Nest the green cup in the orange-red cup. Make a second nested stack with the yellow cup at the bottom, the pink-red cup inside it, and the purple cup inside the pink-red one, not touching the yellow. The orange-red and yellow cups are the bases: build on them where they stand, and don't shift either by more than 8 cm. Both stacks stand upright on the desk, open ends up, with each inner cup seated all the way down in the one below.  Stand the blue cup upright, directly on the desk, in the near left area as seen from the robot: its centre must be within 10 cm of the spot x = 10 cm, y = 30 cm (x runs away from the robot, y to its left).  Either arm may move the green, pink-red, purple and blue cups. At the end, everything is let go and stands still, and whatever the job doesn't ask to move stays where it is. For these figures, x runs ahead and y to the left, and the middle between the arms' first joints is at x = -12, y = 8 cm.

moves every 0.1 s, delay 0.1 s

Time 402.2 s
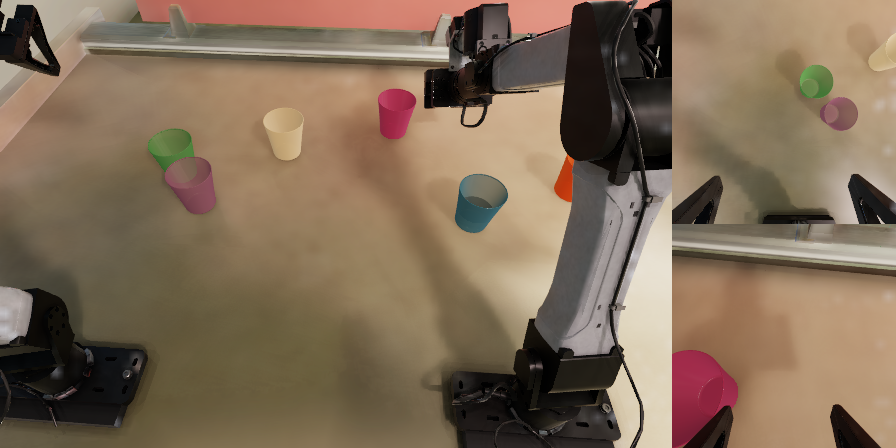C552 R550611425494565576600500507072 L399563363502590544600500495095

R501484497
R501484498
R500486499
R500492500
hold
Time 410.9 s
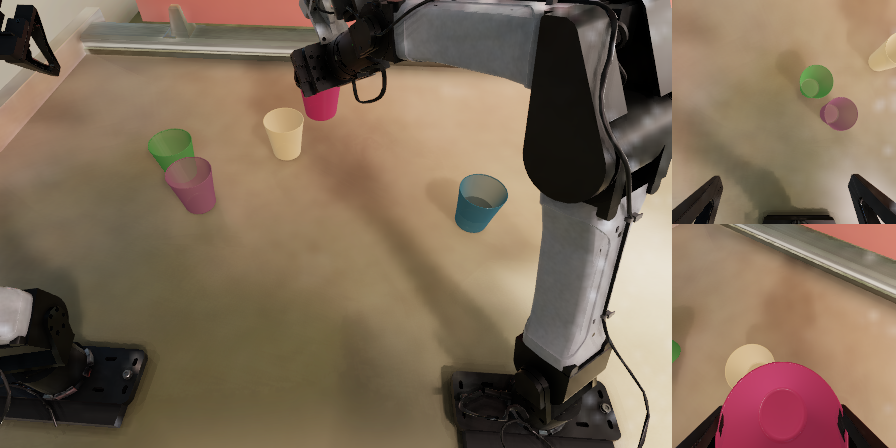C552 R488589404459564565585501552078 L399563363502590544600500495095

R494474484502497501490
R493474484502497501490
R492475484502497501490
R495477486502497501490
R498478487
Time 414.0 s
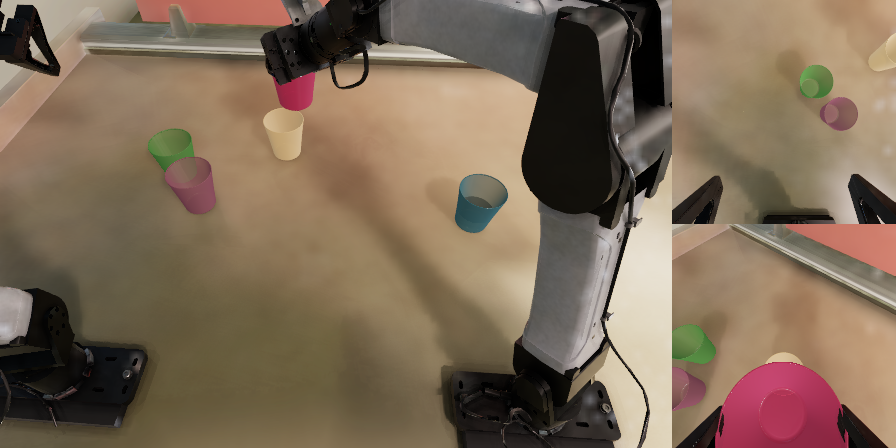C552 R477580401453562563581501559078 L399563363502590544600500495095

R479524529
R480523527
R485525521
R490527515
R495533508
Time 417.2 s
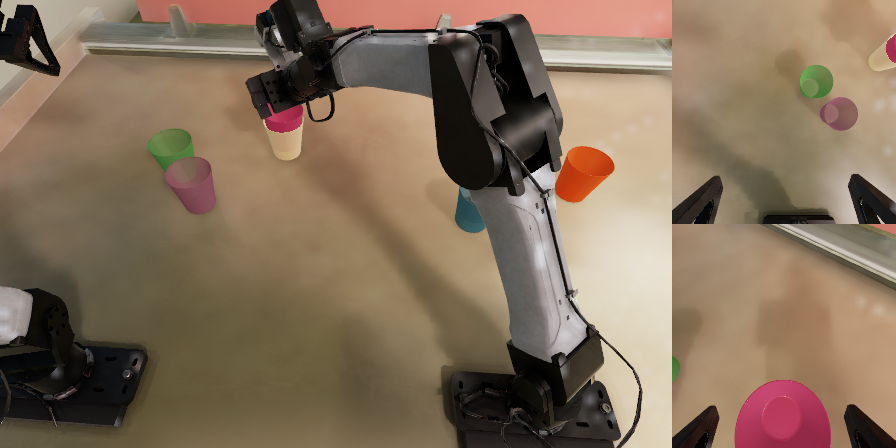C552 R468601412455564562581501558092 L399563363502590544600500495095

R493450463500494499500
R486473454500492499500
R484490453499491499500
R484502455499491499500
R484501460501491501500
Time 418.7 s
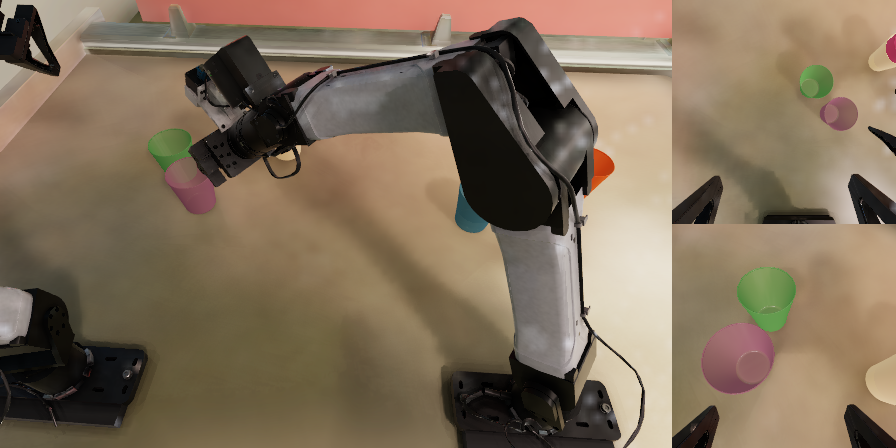C552 R450606374443568546563500578092 L399563363502590544600500495095

R490481483503496505500
R491483483503496505500
R492482486503496505500
R494482488503497504500
R494480489503497504500
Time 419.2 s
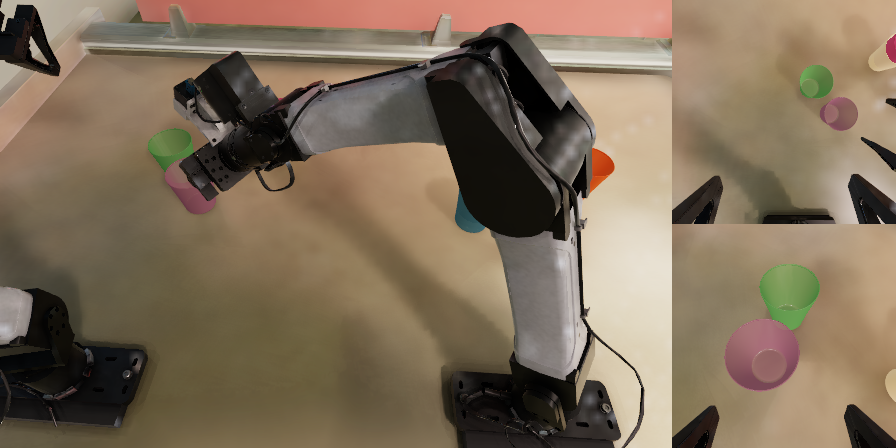C552 R446608369440567544559500580092 L399563363502590544600500495095

R494480488503497504500
R495482488502497504500
R496482489502498504500
R497480492502498504500
R498478494502499504500
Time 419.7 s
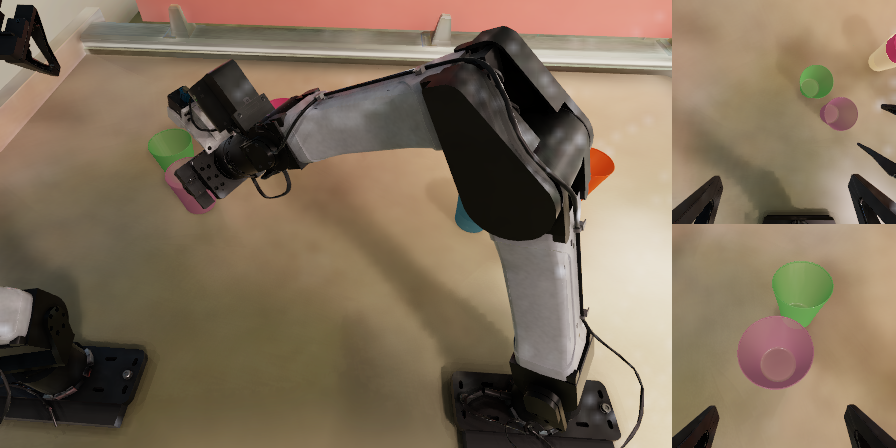C552 R445609366439567543558500582092 L399563363502590544600500495095

R498478496502499504500
R498478496502499504500
R498478496502499504500
R498478496502499504500
R499480496502499503500
R499487497
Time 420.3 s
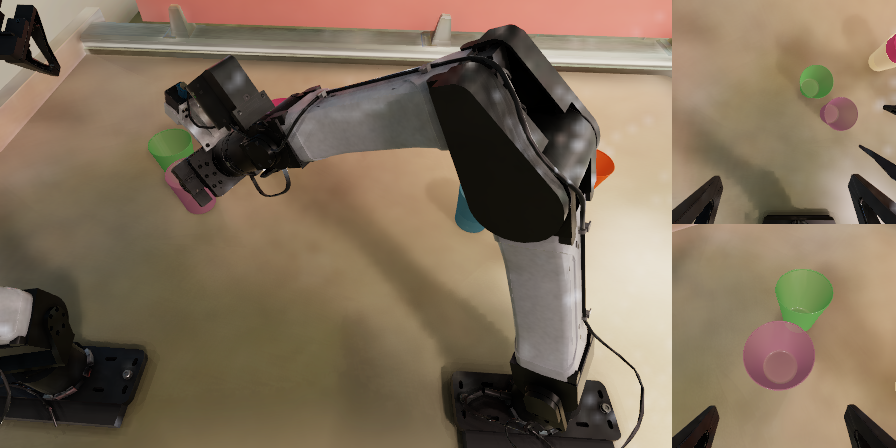C552 R444606366437565544557500582092 L399563363502590544600500495095

R500497498
R500504499
R501505500
R501505500
R501505500
R501505500
R501505500
R501505500
R501505500
R500504500
R494509504
R488514508
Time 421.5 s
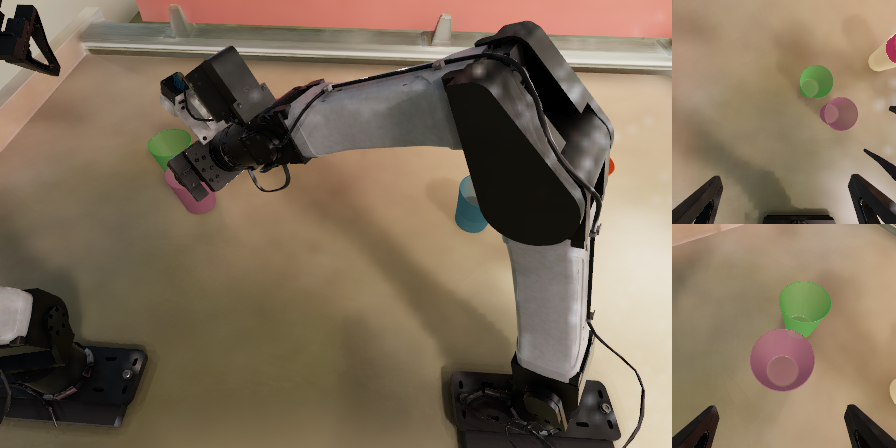C552 R444603365436563544557500582092 L399563363502590544600500495095

R482521511
R478522514
R476518515
R475513516502500504500
R475508516503500505500
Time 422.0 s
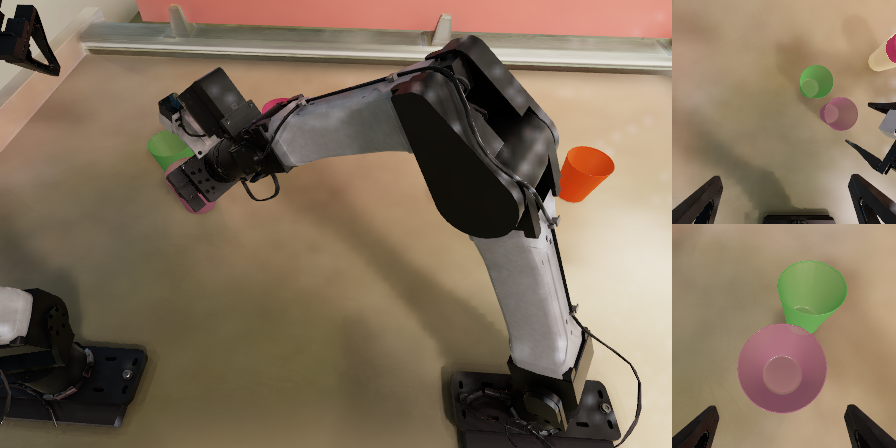C552 R439614369439567542557500582092 L399563363502590544600500495095

R477507515503500505500
R480505513502500504500
R482504512502500504500
R485501510502500503500
R487500509502500503500
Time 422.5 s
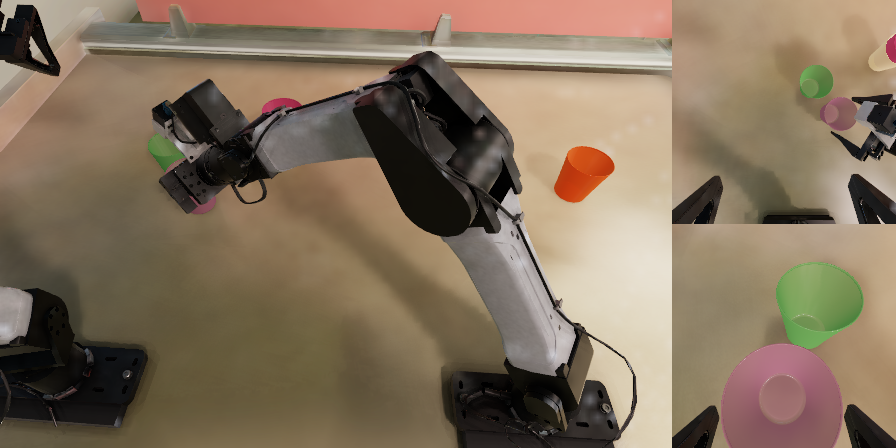C552 R434619372438566543557500582092 L399563363502590544600500495095

R490499508502500503500
R492498506502500503500
R493498505502500503500
R493497505502500503500
R494498505
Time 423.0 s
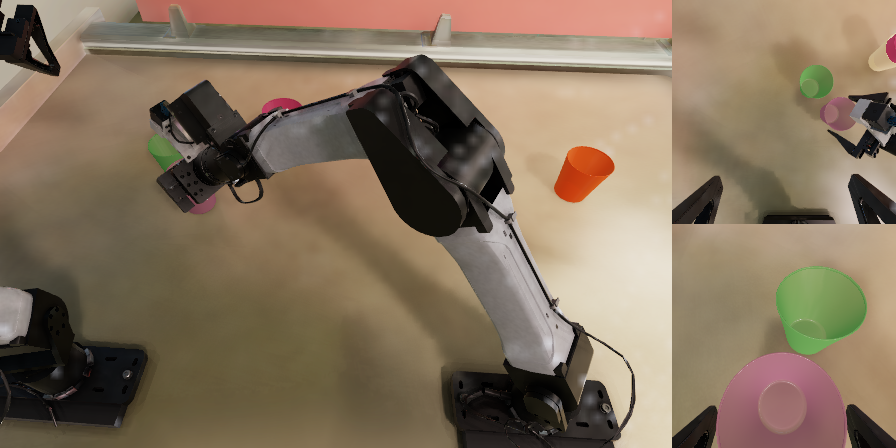C552 R433619373438565543557500582092 L399563363502590544600500495095

R494498505
R495498505501500502478
R496498504501500501478
R498497502501500501486
R499498501500500501492
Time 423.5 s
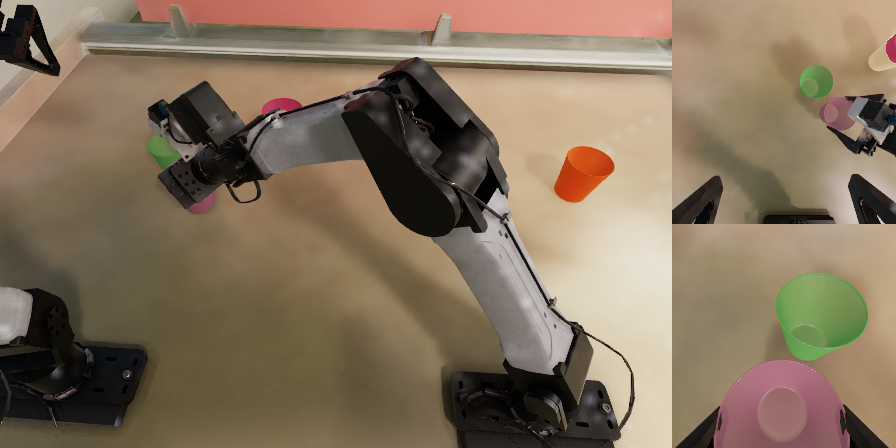C552 R431619374437564544557500582078 L399563363502590544600500495095

R500498501500500500492
R500498501500500500492
R500479500
R501460499
R505444500
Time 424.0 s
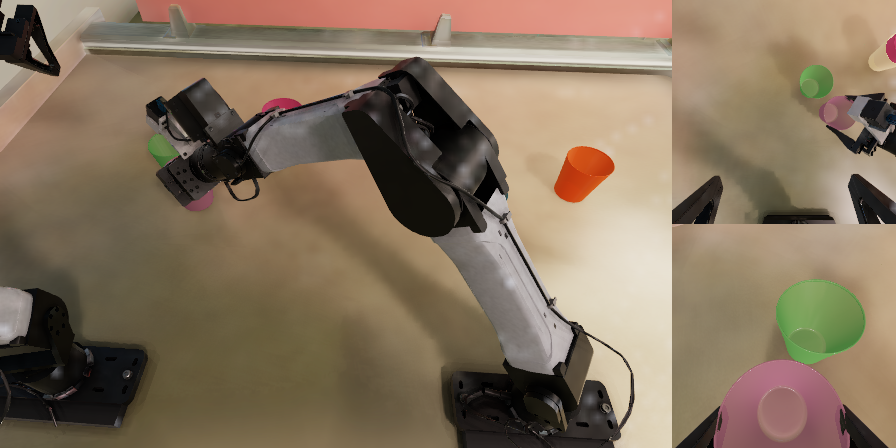C552 R431617375436563544557500582078 L399563363502590544600500495095

R511434501500501500490
R528434505500504499490
R541437510500507500490
R550448516500509499490
R552459519499510499490
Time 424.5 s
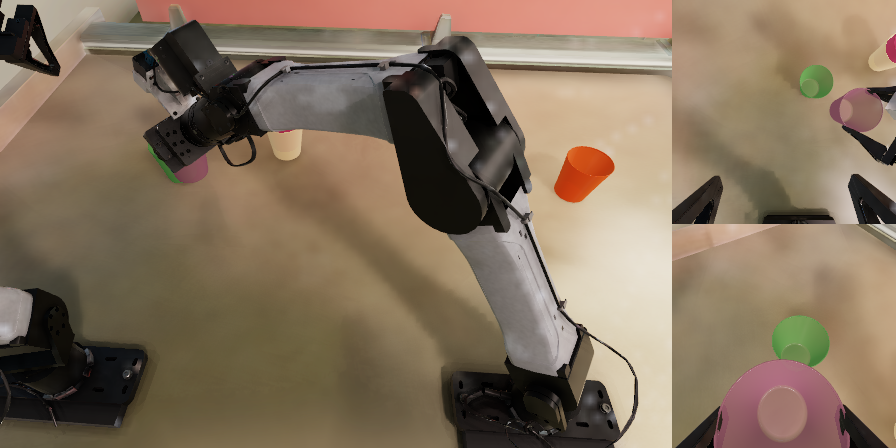C552 R436595378437562547560500580078 L399563363502590544600500495095

R547474514498508498490
R546482510497508497490
R546482508497508497490
R544480507498508498490
R545474510499508499490
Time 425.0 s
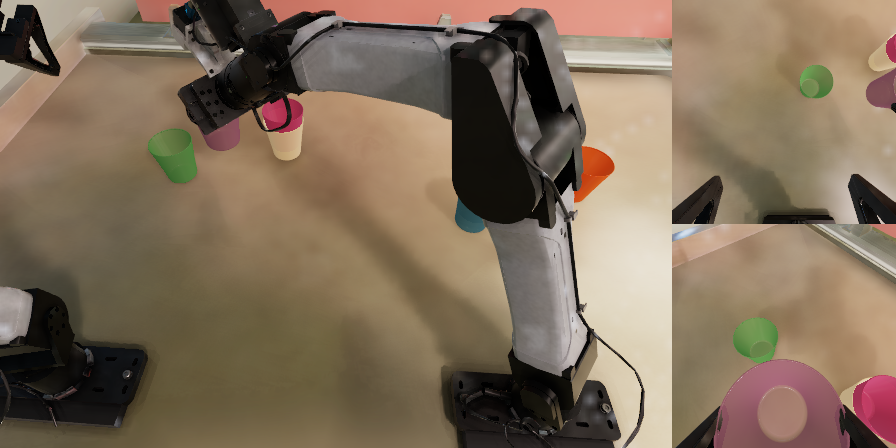C552 R451588384443563552567500574078 L399563363502590544600500495095

R546471511499509499490
R544474510499508499490
R545474509498508499490
R544473508499508499490
R541473507499507500490
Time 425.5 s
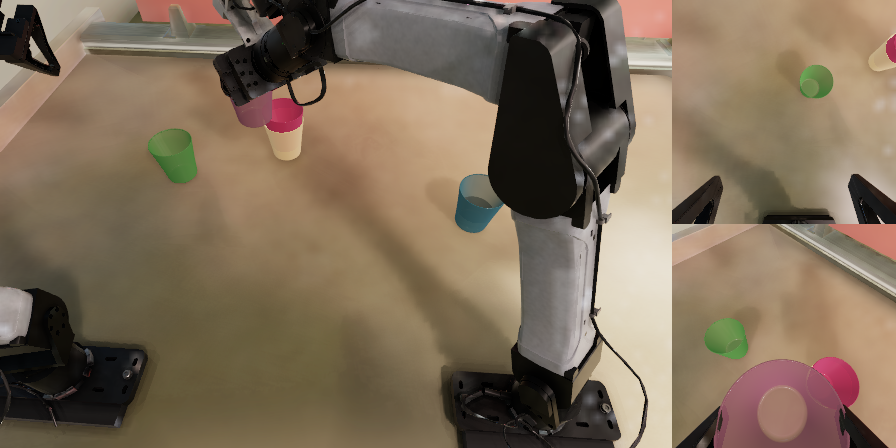C552 R465581391448564557574500567078 L399563363502590544600500495095

R531475503500505500490
R526475501500505501490
R523475500500504501490
R523475500501504501490
R523473501501504501490
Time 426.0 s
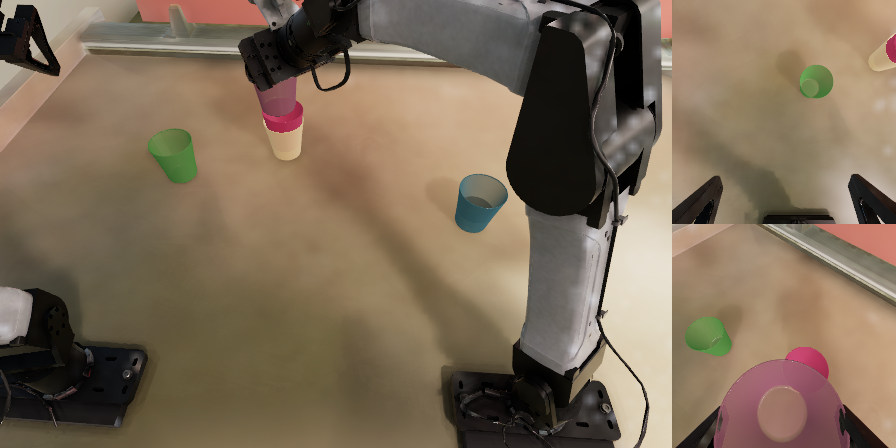C552 R473578394452565559578500563078 L399563363502590544600500495095

R521474500501504502490
R519475499501503502490
R518477498501503501490
R518477498501503501490
R517476498502503502490
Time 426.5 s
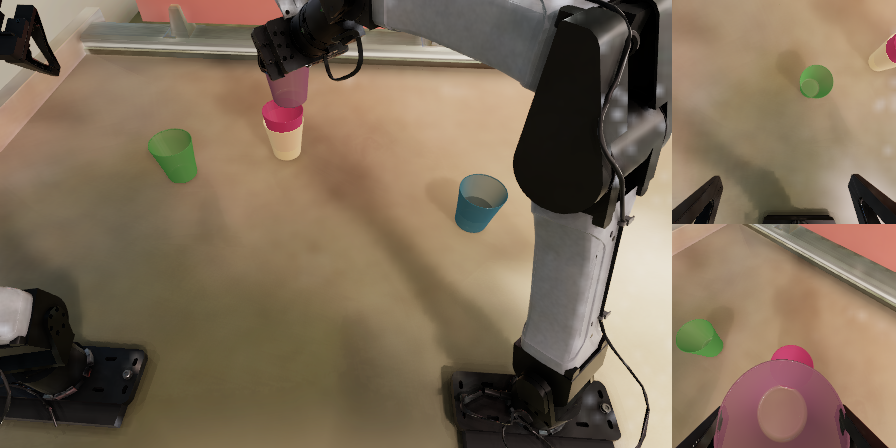C552 R477576395454566560580500560078 L399563363502590544600500495095

R516478497502502502490
R514480496
R511481494
R510483494
R509485493
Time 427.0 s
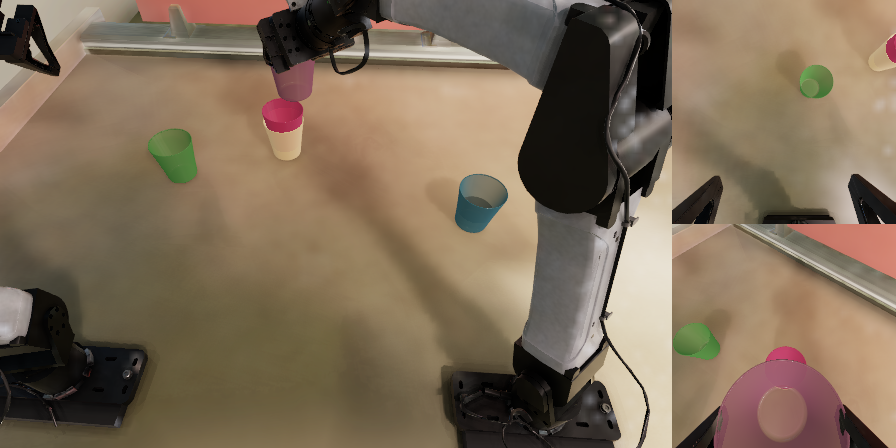C552 R479574396455565561581500559078 L399563363502590544600500495095

R508486495
R506492496
R503501498
R500508500
R499510500
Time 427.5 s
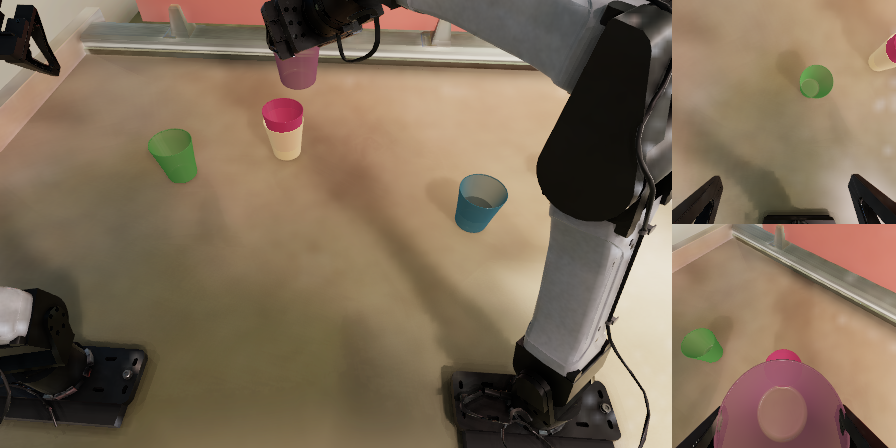C552 R481568394454562563581500559078 L399563363502590544600500495095

R499508500
R499508501
R499507501
R499506501
R499505501
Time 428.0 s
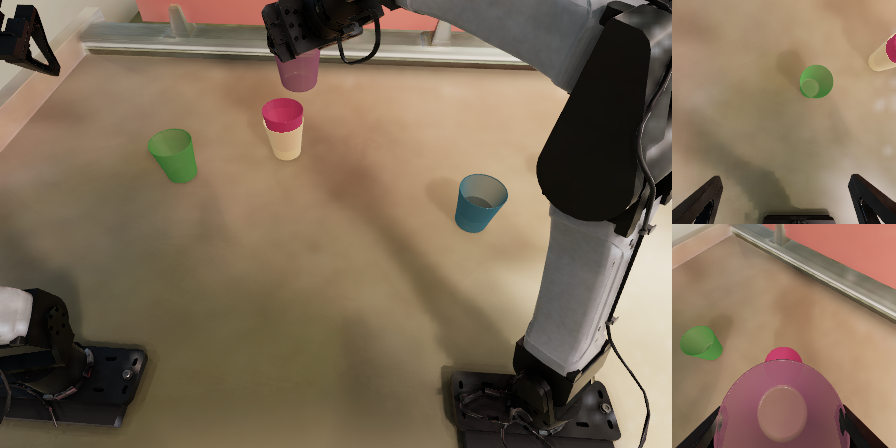C552 R481569394454563563581500559078 L399563363502590544600500495095

R499505501
R499505501
R499504501
R499503501
R499502501
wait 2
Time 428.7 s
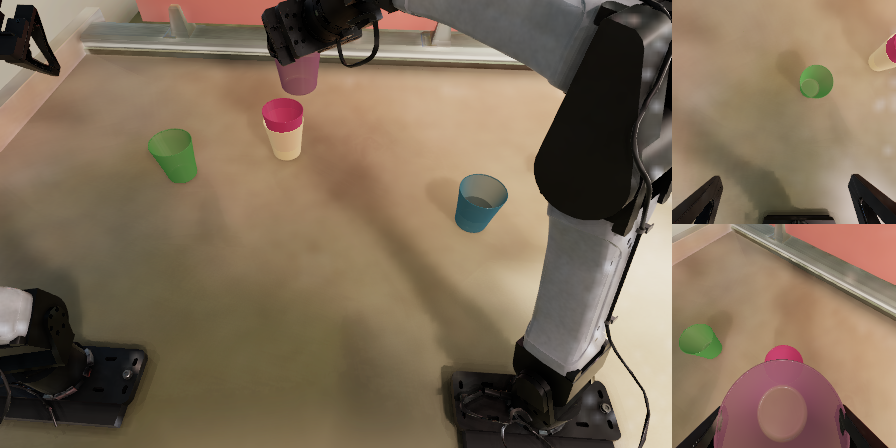C552 R481570394455564562581500559078 L399563363502590544600500495095

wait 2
R493504509
R487509518
R480514527
R477513531
R477509531503501502490
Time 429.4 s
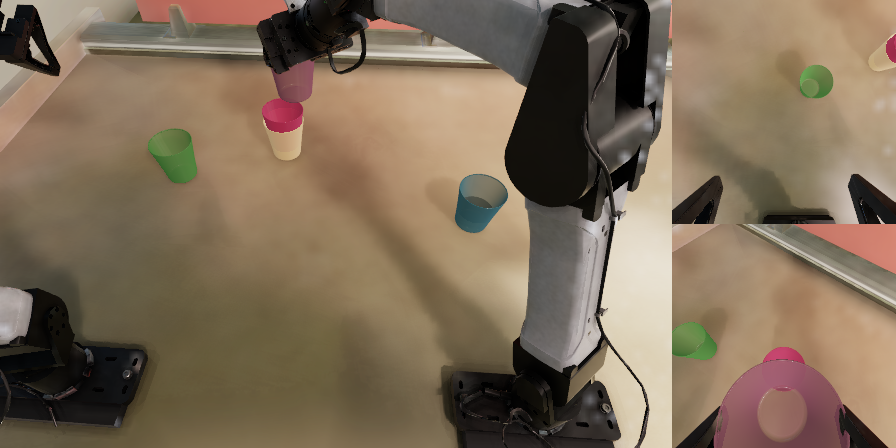C552 R477579401456567560581500559078 L399563363502590544600500495095

R477505531504501503490
R480505527505500504490
R484508522505500503490
R490514514504500503490
R494518510504500503490
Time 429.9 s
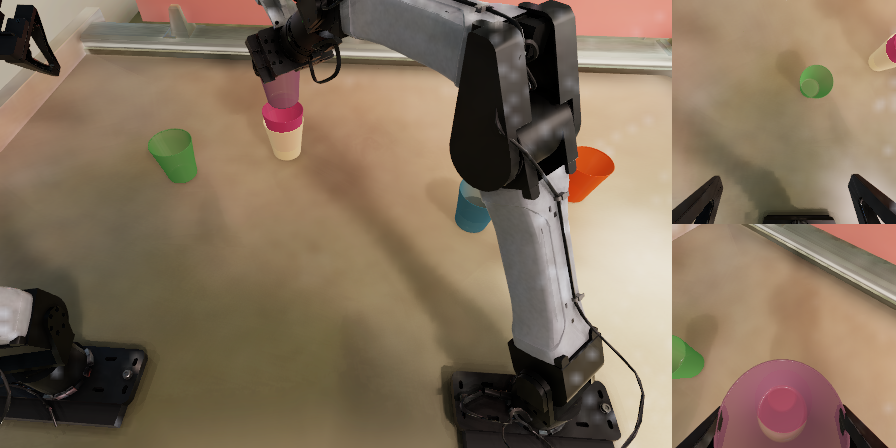C552 R471588409456567560581500559078 L399563363502590544600500495095

R497525506504500503490
R498531503503500502490
R497524504504500503490
R496515505506500504490
R495510506506500504490
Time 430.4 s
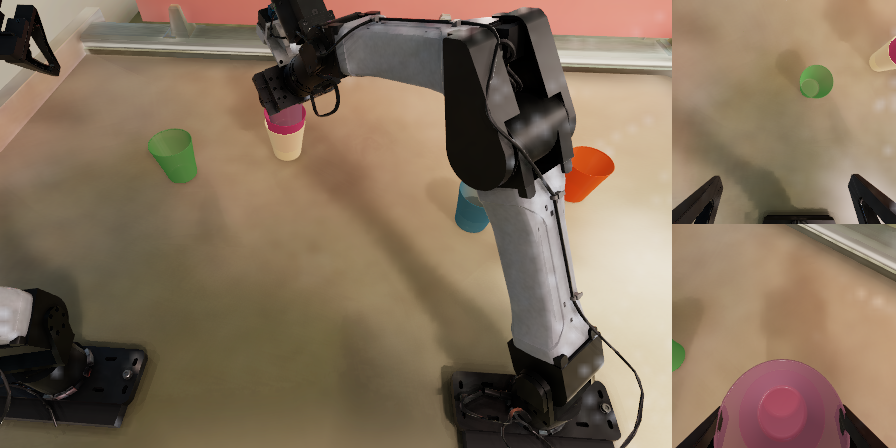C552 R471603409457568560581500559078 L399563363502590544600500495095

R496510505505500504490
R496506505504500503490
R497505504503500502490
R497501504503500502490
R497500503
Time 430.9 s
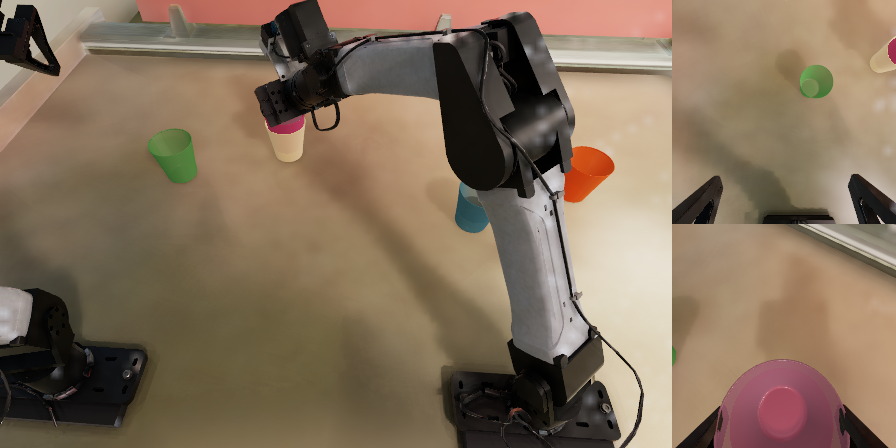C552 R471607409455565561581500559078 L399563363502590544600500495095

R498499503
R498499502
R498500502
R498500502
R499500501501500501517
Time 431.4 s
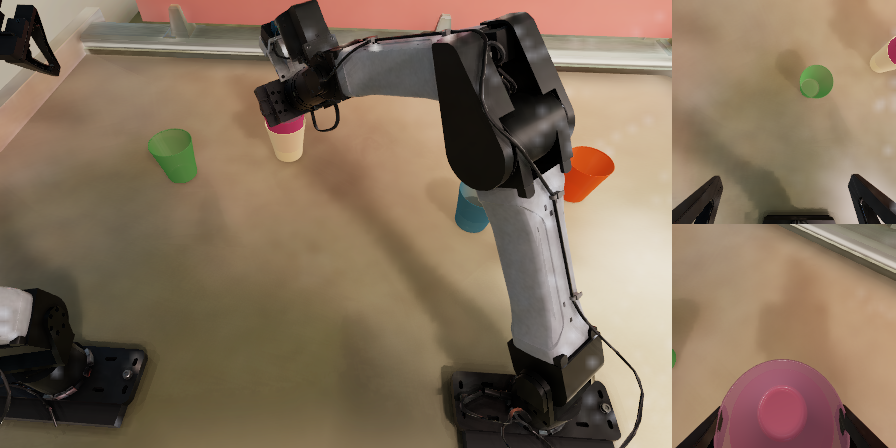C552 R470607410455564562581500559078 L399563363502590544600500495095

R499501501501500500517
R500501500500500500513
hold
hold
hold
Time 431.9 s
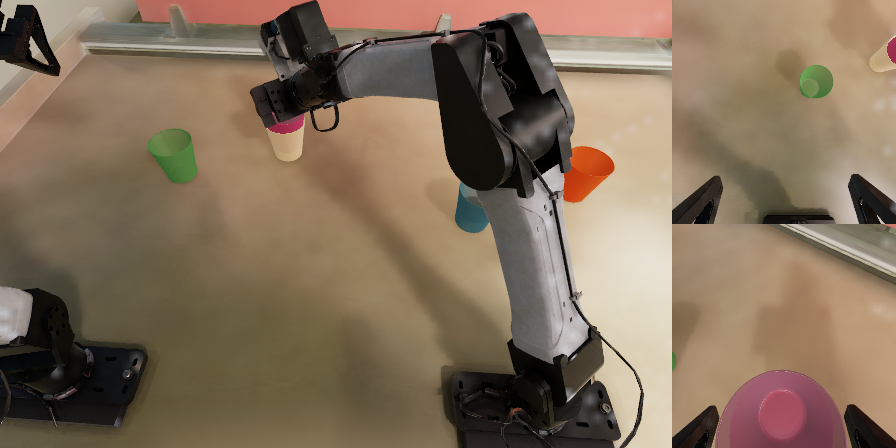C552 R470607410454563563581500559092 L399563363502590544600500495095

R501480499
R501458499
R500436499
R500421499
R492430488501498501500
R485445476501495501500
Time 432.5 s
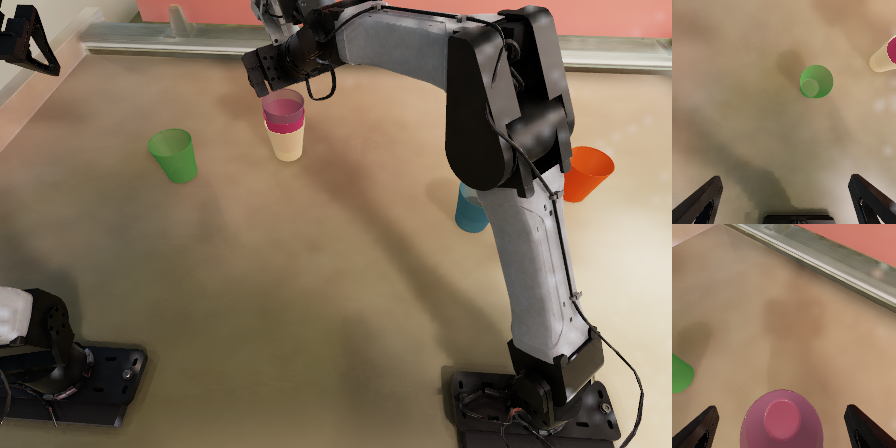C552 R469589412453561564581500559092 L399563363502590544600500495095

R477476467501493501500
R469494462502492503500
R465498462504491505500
R464492467507492508500
R463481473510492511500
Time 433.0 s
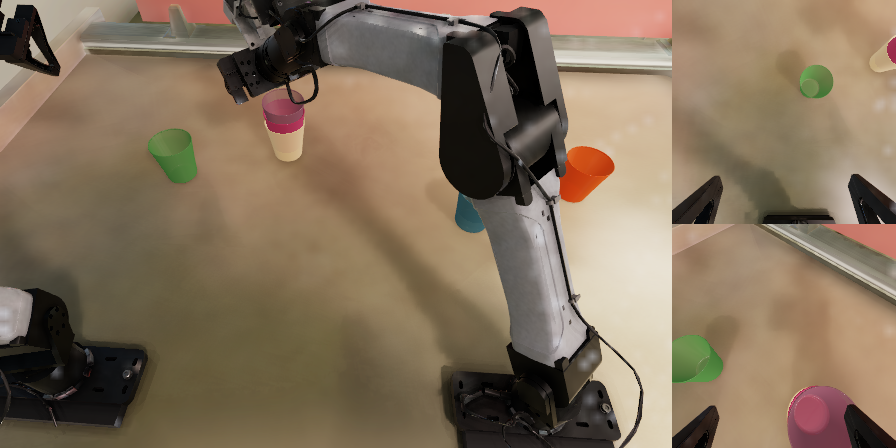C552 R459592403449563559576500565092 L399563363502590544600500495095

R463474475511493513500
R462473475512493514500
R461473474512492514500
R463474475511493514500
R472471483509495512500
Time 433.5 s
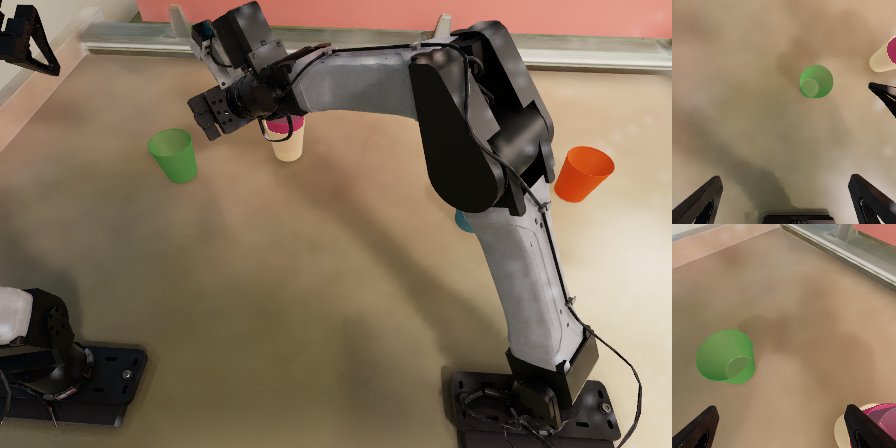C552 R446598393439556557569500573092 L399563363502590544600500495095

R476474486508496511500
R479478488507496509500
R481486487506496507500
R481490485504496506500
R483493487503497505500
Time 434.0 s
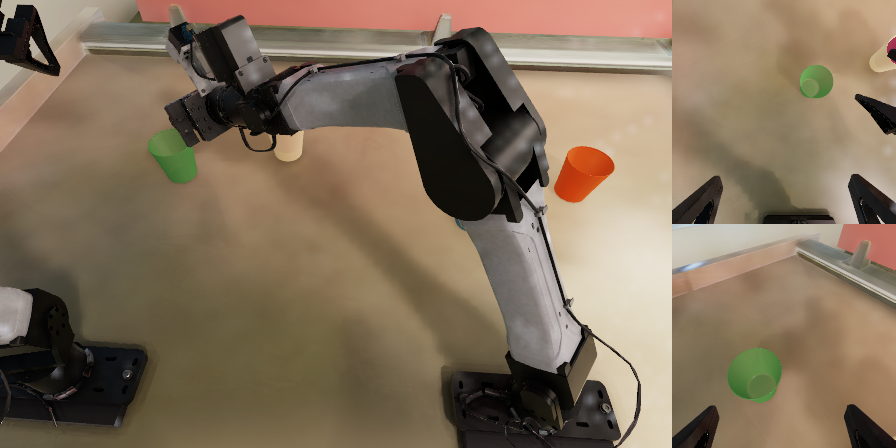C552 R437595389432545557564500577092 L399563363502590544600500495095

R486496489503497504500
R488500490502498503500
R488502490502498502500
R488502490502498502500
R488501490502498502500
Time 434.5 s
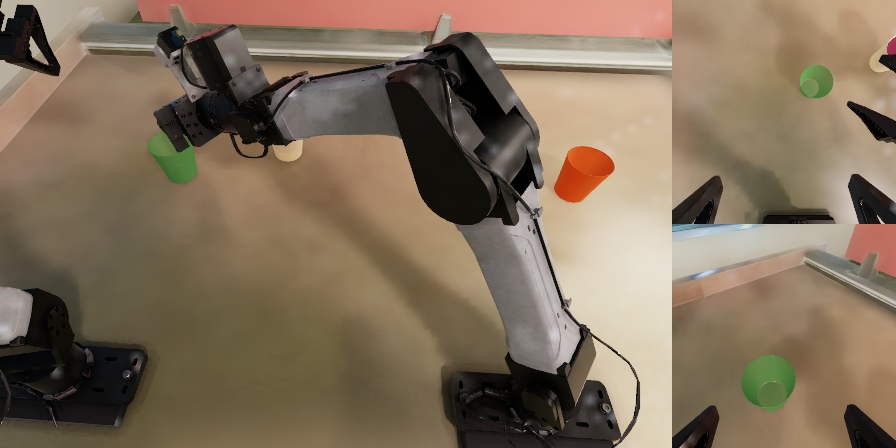C552 R433595387429542557562500578092 L399563363502590544600500495095

R491500492
R494498494
R495498495
R496498495
R496498495
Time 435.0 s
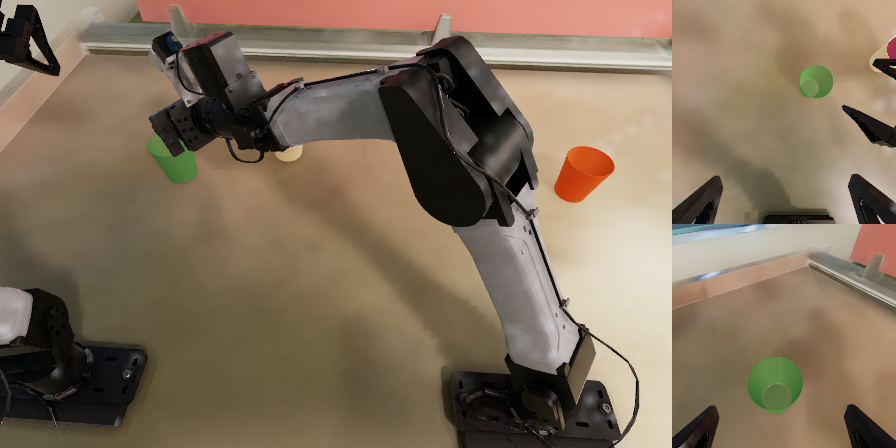C552 R432595386428541556562500579092 L399563363502590544600500495095

R496498495
R497498496
R498499497
hold
hold
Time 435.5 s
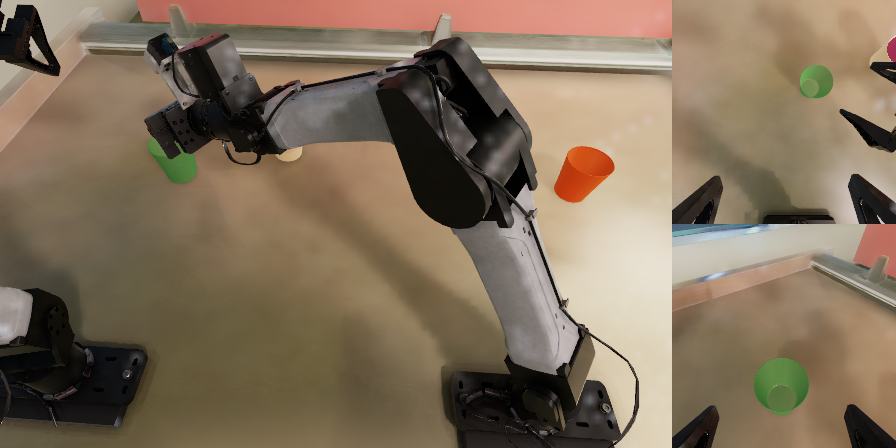C552 R431595384427540556561500579092 L399563363502590544600500495095

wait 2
R496508503
R492518505
R488526508
R485529509
R482522511
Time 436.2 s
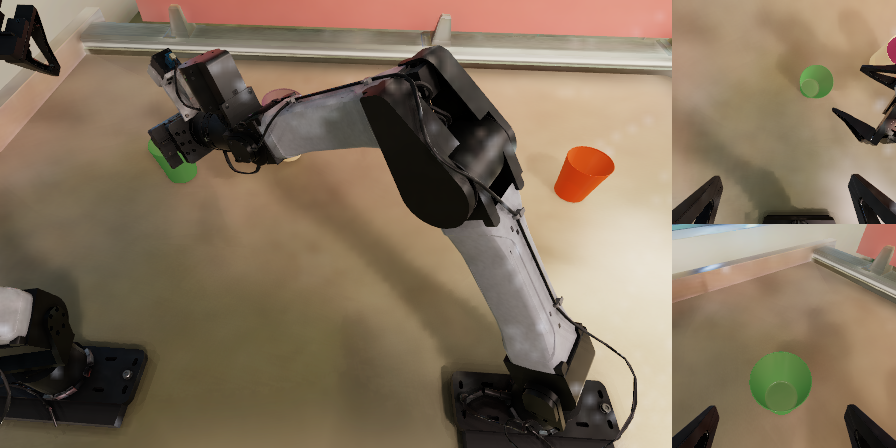C552 R429606386429543555561500579092 L399563363502590544600500495095

R480511512502499504500
R479505513503499505500
R479505513502499504500
R480505513502500503500
R482506512501500503500
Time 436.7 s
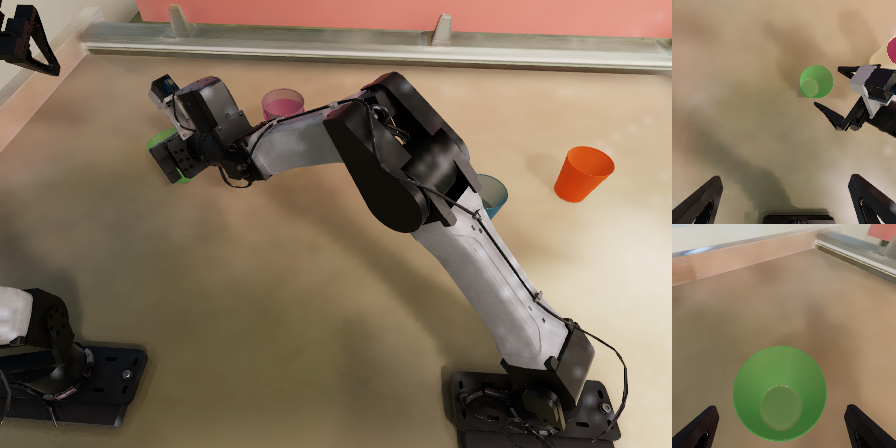C552 R423615390428542555561500579092 L399563363502590544600500495095

R485505510
R487505508
R489502506
R491500505
R494497503
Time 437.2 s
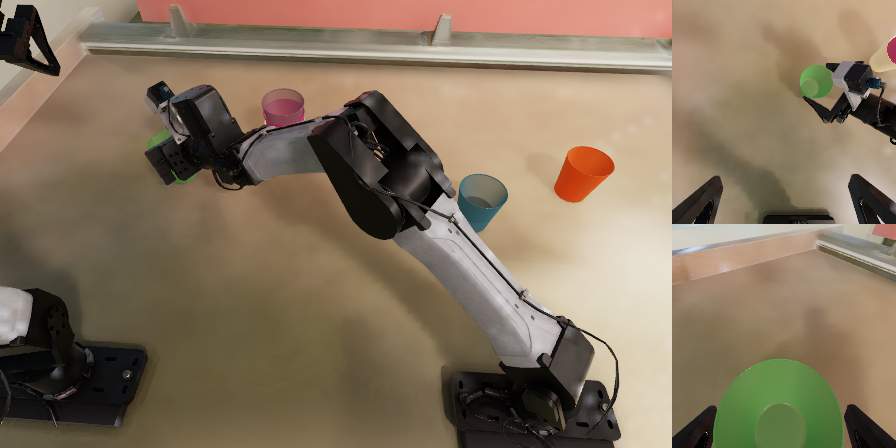C552 R419619394427540556561500579092 L399563363502590544600500495095

R496497502
R497497501
R497497501
R497498501
R498498501
R499499500499499500478
